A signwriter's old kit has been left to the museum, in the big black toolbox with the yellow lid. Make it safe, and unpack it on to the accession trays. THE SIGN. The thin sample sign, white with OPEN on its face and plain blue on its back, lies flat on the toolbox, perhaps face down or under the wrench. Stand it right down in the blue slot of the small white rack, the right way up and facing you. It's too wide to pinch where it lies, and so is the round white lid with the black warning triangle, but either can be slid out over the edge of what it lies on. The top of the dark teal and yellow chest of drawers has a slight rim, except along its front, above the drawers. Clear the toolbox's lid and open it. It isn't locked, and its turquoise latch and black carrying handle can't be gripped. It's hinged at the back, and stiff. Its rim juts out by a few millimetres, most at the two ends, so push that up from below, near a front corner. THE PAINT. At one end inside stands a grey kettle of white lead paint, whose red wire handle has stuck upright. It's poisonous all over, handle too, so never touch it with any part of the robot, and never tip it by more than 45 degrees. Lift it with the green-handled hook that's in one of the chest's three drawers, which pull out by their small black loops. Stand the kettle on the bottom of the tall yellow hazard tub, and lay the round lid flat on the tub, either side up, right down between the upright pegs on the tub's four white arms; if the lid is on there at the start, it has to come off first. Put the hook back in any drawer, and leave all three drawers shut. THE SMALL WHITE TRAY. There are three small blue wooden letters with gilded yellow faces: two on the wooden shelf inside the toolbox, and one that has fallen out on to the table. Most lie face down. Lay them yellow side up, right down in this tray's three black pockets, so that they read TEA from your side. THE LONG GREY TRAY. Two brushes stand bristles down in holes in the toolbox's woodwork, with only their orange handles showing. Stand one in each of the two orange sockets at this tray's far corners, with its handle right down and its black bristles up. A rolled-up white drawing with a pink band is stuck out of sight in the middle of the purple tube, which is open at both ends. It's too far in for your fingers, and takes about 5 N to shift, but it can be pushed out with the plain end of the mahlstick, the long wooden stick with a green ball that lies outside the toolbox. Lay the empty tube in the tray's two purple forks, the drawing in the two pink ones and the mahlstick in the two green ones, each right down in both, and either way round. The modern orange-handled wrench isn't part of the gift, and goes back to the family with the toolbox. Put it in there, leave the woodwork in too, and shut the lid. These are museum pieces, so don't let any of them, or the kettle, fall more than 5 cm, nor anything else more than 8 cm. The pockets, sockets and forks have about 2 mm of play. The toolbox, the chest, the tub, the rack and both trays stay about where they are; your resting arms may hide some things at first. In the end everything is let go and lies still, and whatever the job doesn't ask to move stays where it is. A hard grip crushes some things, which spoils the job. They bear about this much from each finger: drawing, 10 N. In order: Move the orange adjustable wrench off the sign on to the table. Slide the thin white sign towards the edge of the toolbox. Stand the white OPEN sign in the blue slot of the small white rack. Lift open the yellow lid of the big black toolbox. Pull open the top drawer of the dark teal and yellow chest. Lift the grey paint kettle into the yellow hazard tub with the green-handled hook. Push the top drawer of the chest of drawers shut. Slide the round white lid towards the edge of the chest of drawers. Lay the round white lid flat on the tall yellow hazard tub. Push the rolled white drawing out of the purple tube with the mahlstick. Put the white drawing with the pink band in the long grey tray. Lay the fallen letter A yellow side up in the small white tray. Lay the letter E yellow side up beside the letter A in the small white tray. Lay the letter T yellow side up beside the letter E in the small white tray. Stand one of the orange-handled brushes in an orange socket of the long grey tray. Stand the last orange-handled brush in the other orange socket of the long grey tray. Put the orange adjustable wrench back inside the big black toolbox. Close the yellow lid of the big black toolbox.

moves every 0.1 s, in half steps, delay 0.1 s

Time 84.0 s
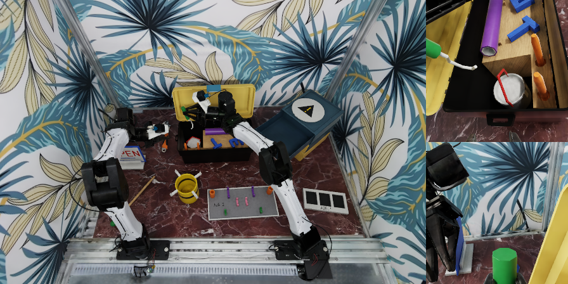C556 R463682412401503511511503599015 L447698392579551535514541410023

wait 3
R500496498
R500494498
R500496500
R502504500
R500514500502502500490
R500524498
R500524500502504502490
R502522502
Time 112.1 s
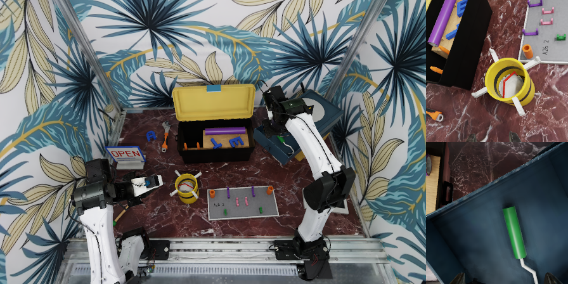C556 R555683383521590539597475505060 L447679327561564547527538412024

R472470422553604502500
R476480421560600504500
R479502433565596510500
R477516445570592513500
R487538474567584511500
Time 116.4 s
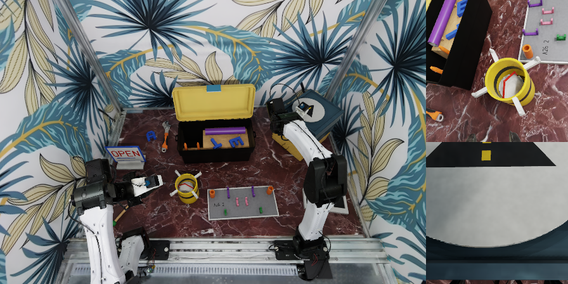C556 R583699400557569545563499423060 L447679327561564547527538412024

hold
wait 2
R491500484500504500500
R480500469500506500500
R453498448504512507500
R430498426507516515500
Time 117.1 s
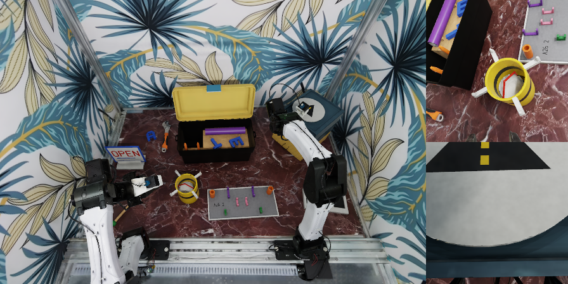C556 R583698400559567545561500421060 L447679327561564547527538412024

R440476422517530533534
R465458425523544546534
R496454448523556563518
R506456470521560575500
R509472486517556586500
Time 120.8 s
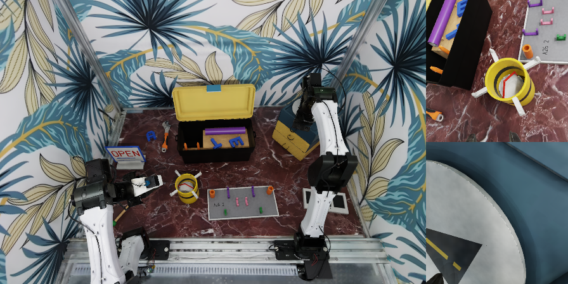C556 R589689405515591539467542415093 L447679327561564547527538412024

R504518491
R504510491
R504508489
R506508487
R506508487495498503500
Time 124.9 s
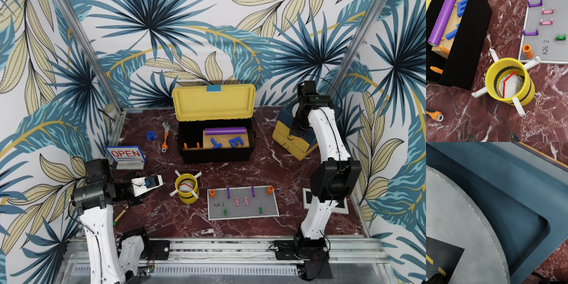C556 R587690397521590538464543417094 L447679327561564547527538412024

R462504495500490510500
R463504499500490510500
R463504499500488510500
R463504499500488508500
R464494495498490509500
R467482490496490509500
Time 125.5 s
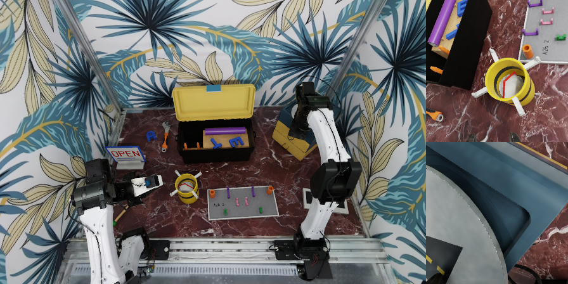C556 R586690397520590538464543417094 L447679327561564547527538412024

R473470497498490509500
R480456510503492505500
R488460523509494504500
R493464528515496501500
R494464532520496500500
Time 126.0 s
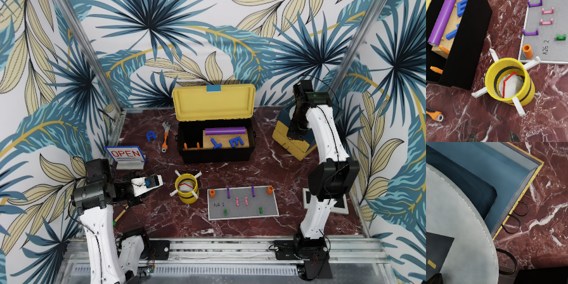C556 R582689393515594530465533412094 L447679327561564547527538412024

R497466535522496500500
R497466535522496500500
R497466535522498500500
R497466535520498500500
R496468531520498500500
R500470531518498500500
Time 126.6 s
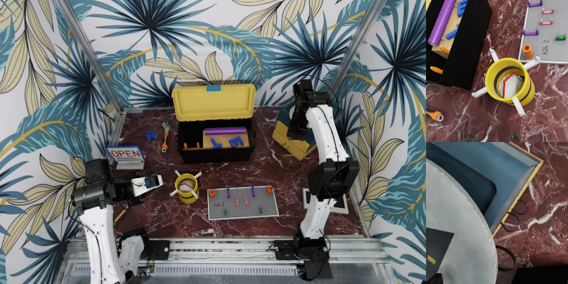C556 R581688394515594532466535413094 L447679327561564547527538412024

R502480522514500499500
R503484516510502500500
R504488509508502500500
R505490503
R504494499
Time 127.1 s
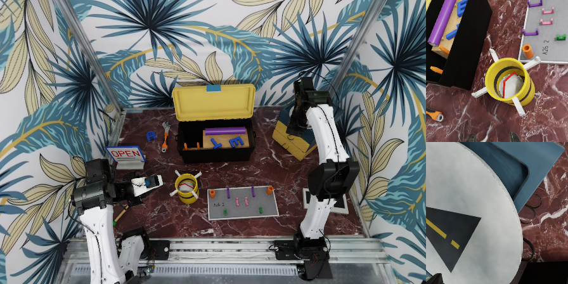C556 R581686397514592538467540415094 L447679327561564547527538412024

R504496497
R503496495
R503496493
R501498494
R501498496
R501502496
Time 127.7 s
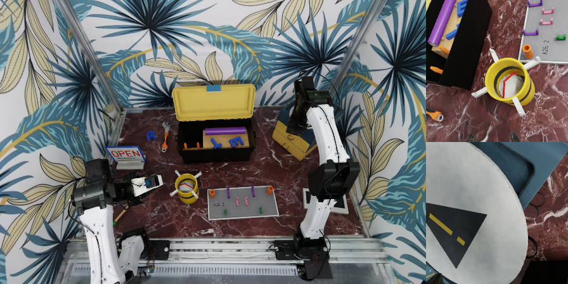C556 R581684397514591539467542415094 L447679327561564547527538412024

R502508498
R500508498
R500506498
R500504500
R500504500
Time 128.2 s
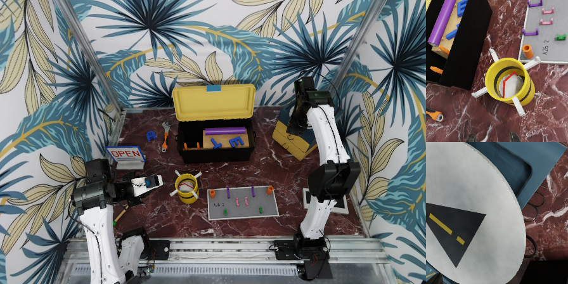C556 R581685397514591539467541415094 L447679327561564547527538412024

R500504500
hold
R500504500
R482498483
R463494469
R446486454
R436472445
R455476456510496480500
R475488466515492460500
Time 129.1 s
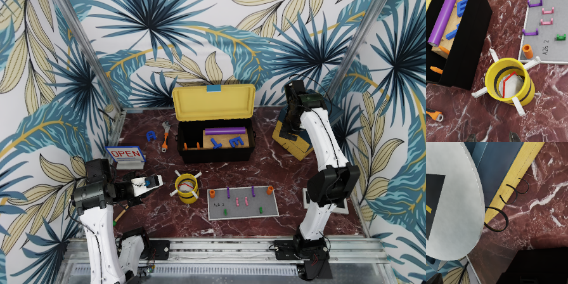C556 R570683389513591539469541414094 L447679327561564547527538412024

R505486505536496434460
R527468546561500417460
R534462557572508421460
R531454555577514434477
R525448546578520452487
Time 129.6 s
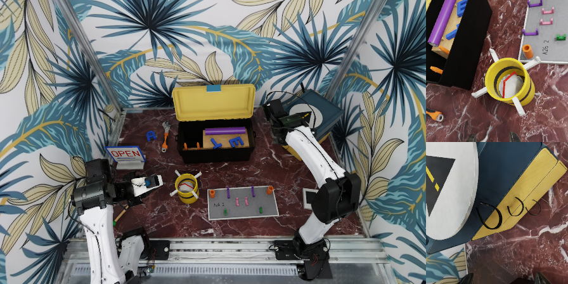C556 R570688389545569557496565424035 L447679327561564547527538412024

R520446537579522466500
R516444527580524480500
R510442520579522488500
R509442515577520497500
R508444509574518502500
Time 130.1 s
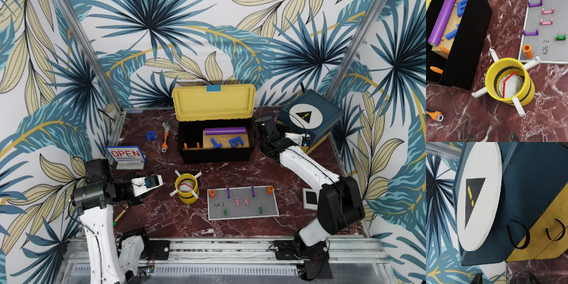C556 R572688392559535572503589454033 L447679327561564547527538412024

R507446505571516506500
R506448499567514509500
R506454499559510509500
R506462499552508506500
R506484501539506502500
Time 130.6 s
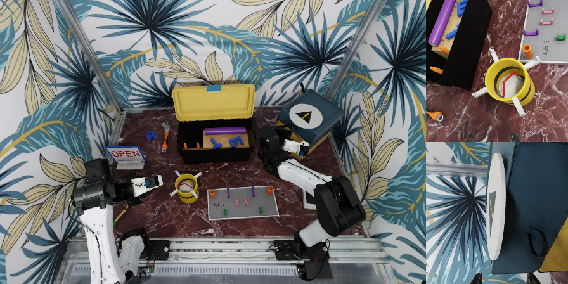C556 R574685391563514576499599483033 L447679327561564547527538412024

R506508501526506497500
R505510503516504497500
R503500504510502498500
R500490502508500500500
R498492502
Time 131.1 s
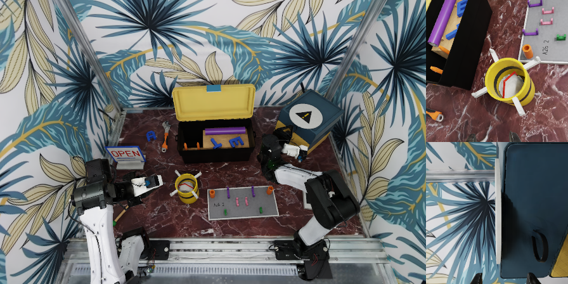C556 R575686391565504576498600497033 L447679327561564547527538412024

hold
hold
hold
hold
R500504502
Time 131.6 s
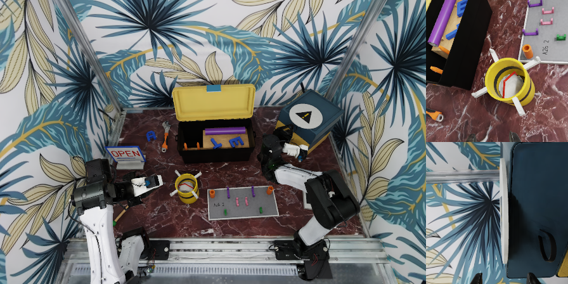C556 R575685391565502576498600498033 L447679327561564547527538412024

R500506502
R498506502
R498504500
hold
hold
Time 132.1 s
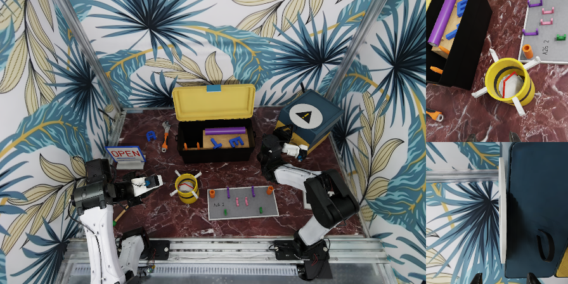C556 R575686391565503576499600498033 L447679327561564547527538412024

hold
R507502505
R512502508
R517502513500496500500
R520502518
R523502526
R527502533
R528498537500498500500
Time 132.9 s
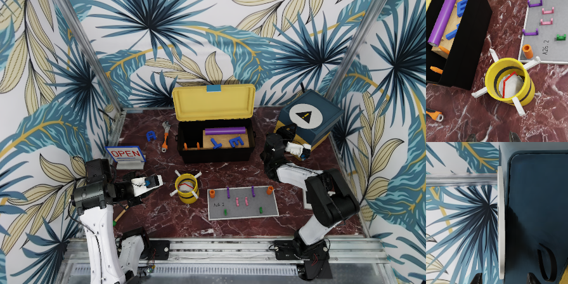C556 R580687393566503575499600496033 L447679327561564547527538412024

R526490540
R512482532
R502484522504496501500
R497488515
R496488513
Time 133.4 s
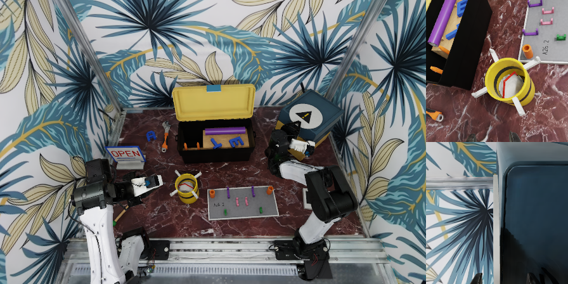C556 R584688397566503575499600496033 L447679327561564547527538412024

R496486513
R496484511
R498488509502498502467
R499494506500498500467
R500498502500500500487
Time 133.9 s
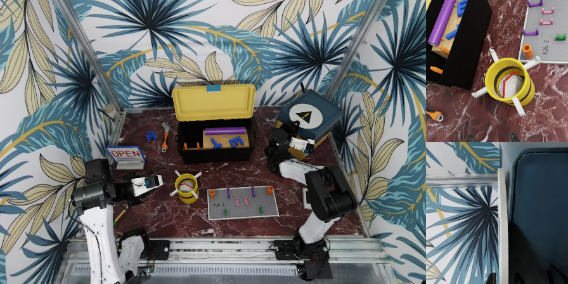C556 R583686398565502576499600498004 L447679327561564547527538412024

R502504500
R502504500
R502504500
R502504500
R502504500
R502504500
R502504500
R500504500
R500504500
R500504500
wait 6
R497498495496500499498 L473528499488486511500
R494492489491502498498 L445554501473474520500
R483474485493500497498 L409590502459454529510
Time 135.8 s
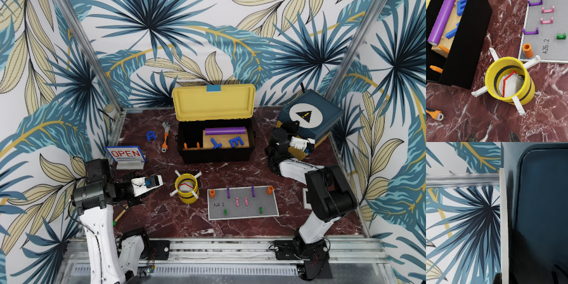C556 R583685399565502576499600498004 L445681327557567547529537412024

R475456478496498499498 L385614504445440533510
R447448470498484498498 L372628503440434536506
R420440467502468502498 L364626504440430538500
R380446452505444503498 L360624505443428542500
R353458437505424503498 L356620506443426544500
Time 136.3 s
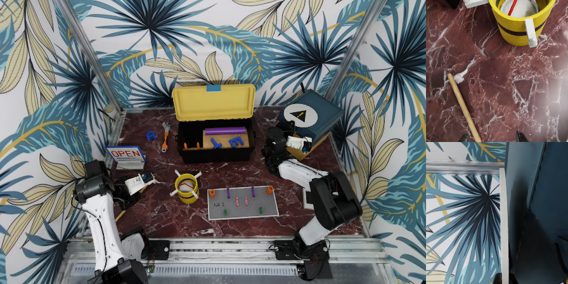C556 R572681395556506583502600492004 L425703328527590533557513419033

R335482429500412500498 L362618503445430543500
R329492428498404500498 L366614502445432541500
R333502429498402498498 L393598497454446534500
R337506426497400496498 L417578494460458526500
R342506421498400498498 L445544492477472519500
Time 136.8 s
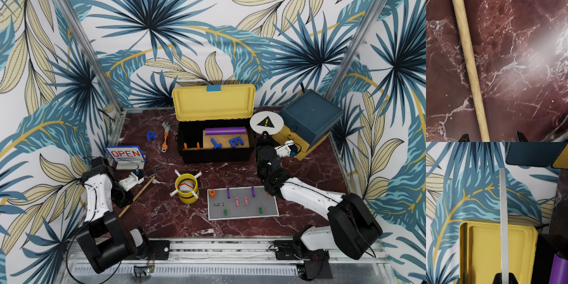C556 R541685382501514599512598486004 L406725328505600502580498440033

R344504415498398498498 L466522492489482514500
R353498407498396502497 L478506492496488511500
R360494401498396502498 L486504491495492507500
R367490394499396506497 L490504490495494505500
R372486387497394507498 L492504489495496505500
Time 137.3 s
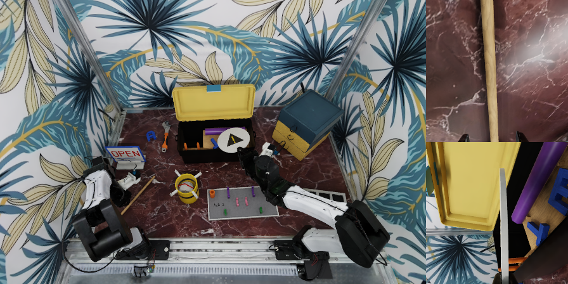C556 R516693368446526580525596486004 L402728328500600499583499445033

R379482383496394511498 L494504491496496503500
R385480382494394511497 L496502493
R390474389493396514497 L497500496
R395462392493398518497
R404454417498416521497
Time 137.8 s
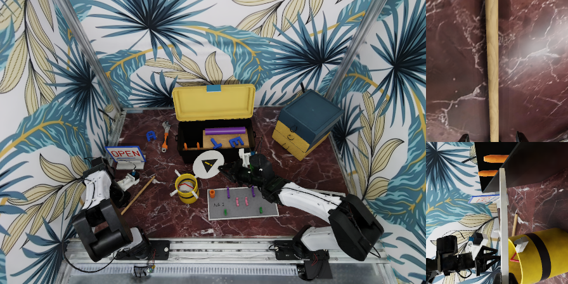C556 R496700350412535531533594488004 L401728327499600497585500447033

R412454438502432522498
R428474455506454519498
R443494469507470515498
R463482479509482516497
R476476484509488515498
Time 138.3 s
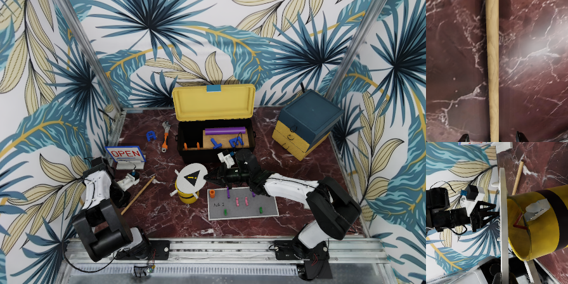C556 R485704343405532505532594492004 L401728327499600497585500447033

R485474487506492511498
R487472488506494509498
R487472488506494509498
R487472488506494509498
R490472492506494509498
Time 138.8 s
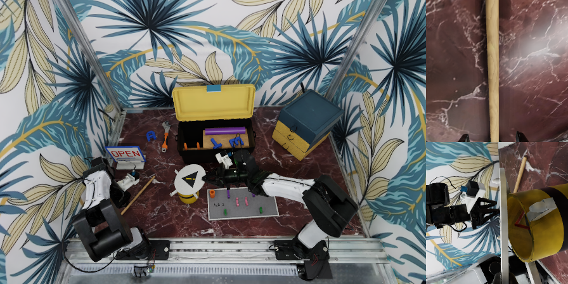C556 R484704342405532503531595492004 L401728327499600497585500447033

R493474497506496509498
R495474503508498509498
R495476505508500509498
R497480505505500507498
R499484504
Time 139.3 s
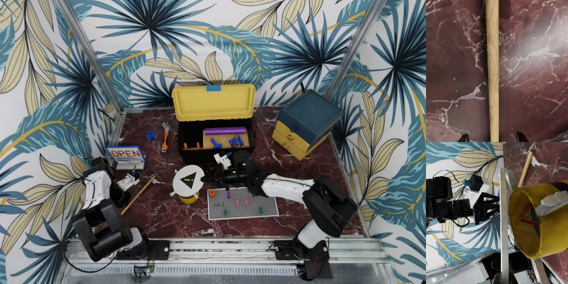C556 R483702341404529501529596494004 L401728327499600497585500447033

R498490502
R500492502
R500496502
hold
hold
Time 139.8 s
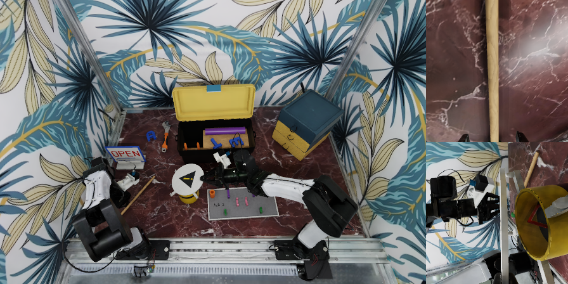C556 R482701342404528501527596495004 L401728327499600497585500447033

R494502501502502502497
R486506501
R484514499
R486526501502502500497
R493536504
R497542505497504496498
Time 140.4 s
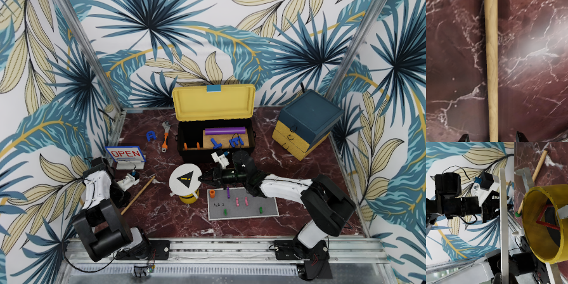C556 R480700341403524501524597498004 L402728327499600497585499447033

R500542502497504495498
R502542500495504493497
R504540497494504491498
R502540498494504491498
R496542499494504491497
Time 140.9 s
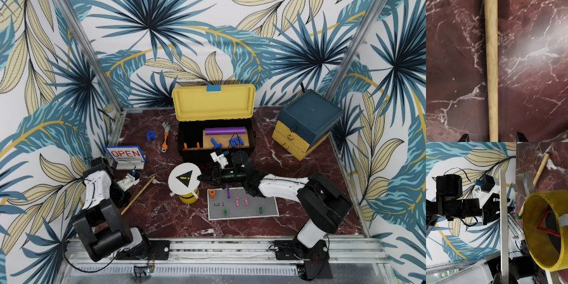C556 R480700342403523502523597499004 L402728327499600497585499447033

R491542498494502491497
R490540500494502491497
R492532502495504493497
R495524503497504495497
R497520505497504496498
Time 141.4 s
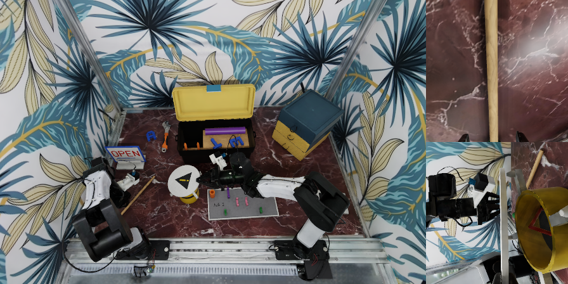C556 R478703341403525501525597497004 L402728327499600497585499447033

R497520505499504496498
R497522505499504494497
R497524505497504495497
R499520504497504495497
R500512502
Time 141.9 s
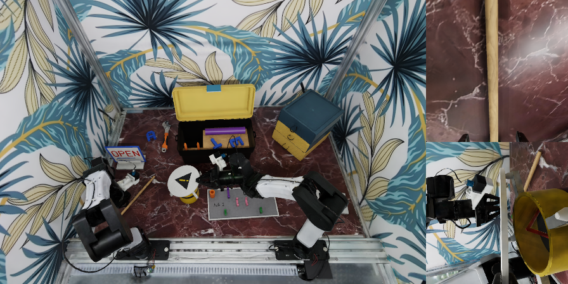C556 R478704341403525501525597497004 L401728327499600497585500447033

R502510500
R502510500
R502510500
R502510500
R502510500
R502510500
R502510500
R502510502
R502510500
R502510500
R508506498500500498497
R514504497500500500497
R516508497
R520512496
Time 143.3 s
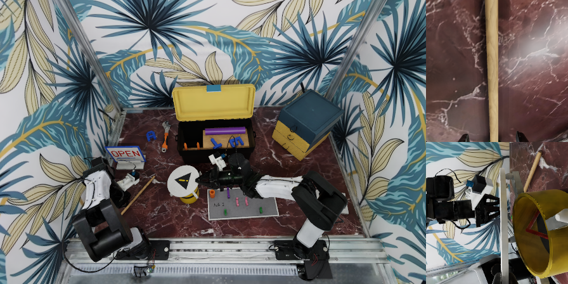C556 R478704341403525502525597497004 L401728327499600497585500447033

R517516493
R515518493
R515518495
R513516495
R511514496
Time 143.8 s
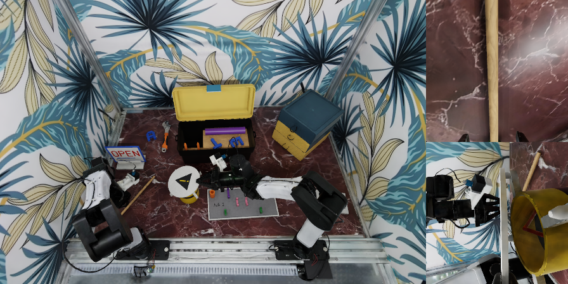C556 R479706341403525502525597497004 L401728327499600497585500447033

R509510496
R509510496
R509510496
R505506495
R500502498
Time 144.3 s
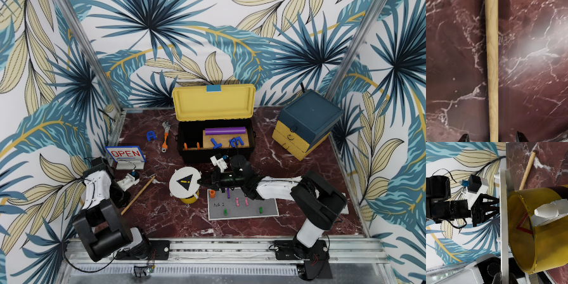C556 R479707341403526502526597497004 L401728327499600497585500447033

R498500498
R494500499
R492500500
R490500500
R491500498
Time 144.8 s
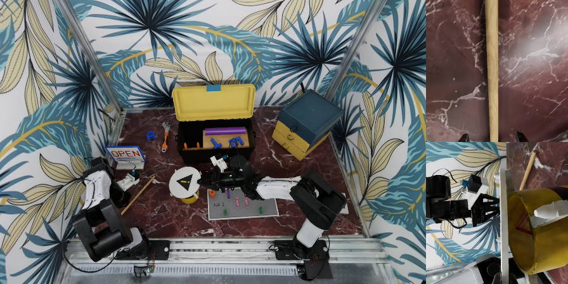C556 R479707341403525502525597497004 L401728327499600497585500447033

R492498500
R494498501
R494498501
R494498501
R494498501
R494498501
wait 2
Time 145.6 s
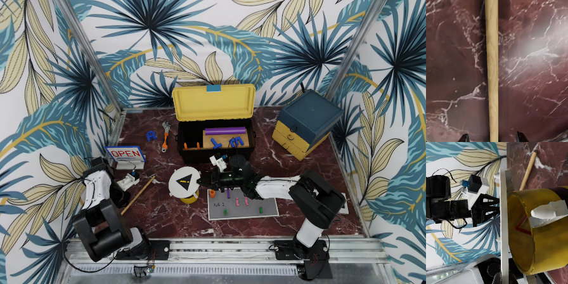C556 R478707341403525501525597497004 L401728327499600497585500447033

hold
hold
R500500500500500500540
R500500500500500500540
R500496500500500502540
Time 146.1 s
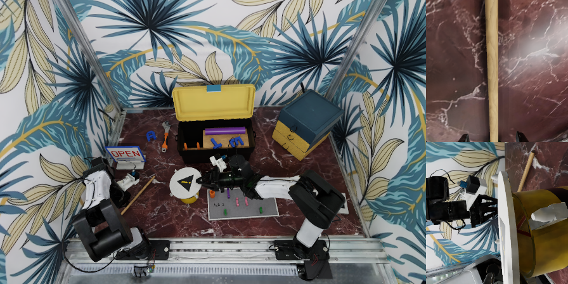C556 R479709341404528502528596495042 L401728327499600497585500447033

R498484498505498505539
R498480498505498507531
R498480498505498505513
R498482500505498505500
R498482500505500505500
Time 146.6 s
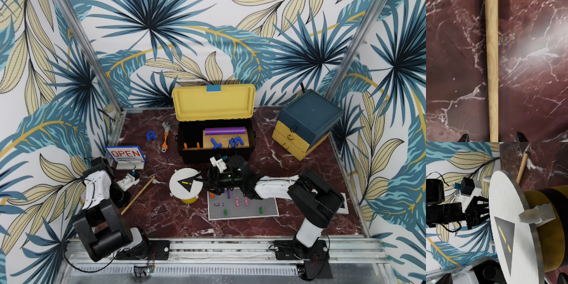C556 R478709342404528502528596495079 L401728327499600497585500447033

R498484500505500505500
R500486500
R500488500
R502492500
R502496500
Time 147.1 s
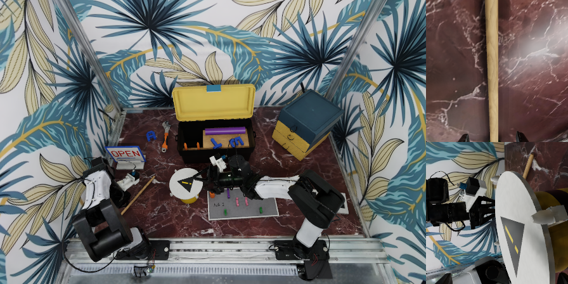C556 R478707342403526503526597497079 L401728327499600497585500447033

hold
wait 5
R519504494498498498500
R537504491500496500500
R558514482495494495500
R571526480490494492500
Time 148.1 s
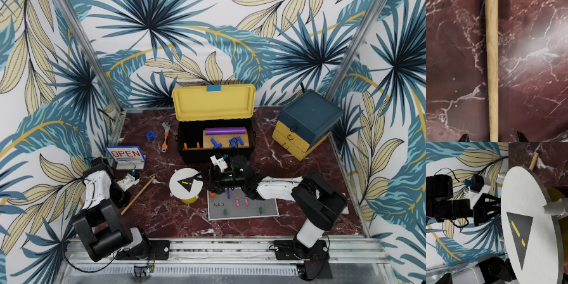C556 R481705341403525502525597498079 L401728327499600497585500447033

R573518486501490484500
R571506488514484477500
R556496513537474470500
R538490539557468466500
R524488560568460464460
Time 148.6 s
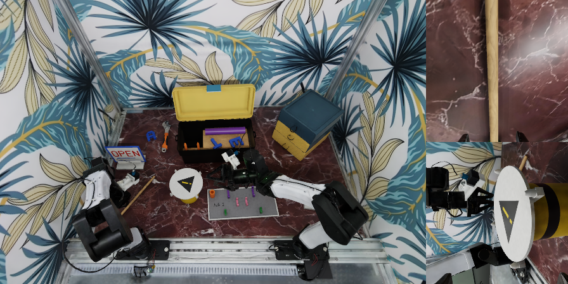C556 R492701343405532502532594512079 L401728327499600497585500447033

R522502561574456461460
R528522560571452457478
R536532558571448455500
R542536569571448455500
R548538578573448457500
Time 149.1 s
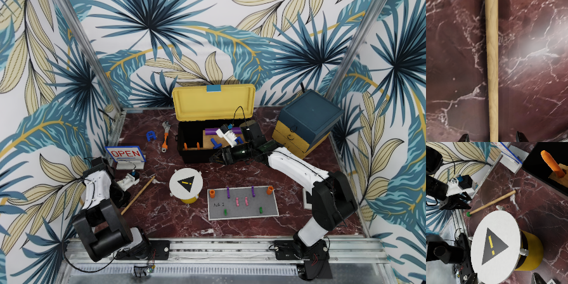C556 R494691361412547502537566566040 L401728327499600497585500447033

R552550590570448453500
R556560599570448452500
R554574610569450448500
R555584612566452444500
R549594615564456442500
